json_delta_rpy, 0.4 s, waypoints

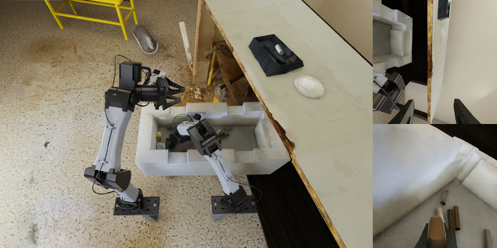R 423 -135 192, 48 -84 -24, -73 -54 42, 14. L 309 15 632, 19 -94 -29, 11 -28 96, 52. Camera -149 -1 1181, 52 -1 -86, -1 -100 0

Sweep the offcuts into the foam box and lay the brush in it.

{"right": {"position": {"x": 2.0, "y": 2.1, "z": -0.2}, "rotation": {"roll": -1.7, "pitch": -0.2, "yaw": 0.9}, "grip": 0.00}, "left": {"position": {"x": -0.2, "y": 0.0, "z": 0.1}}}
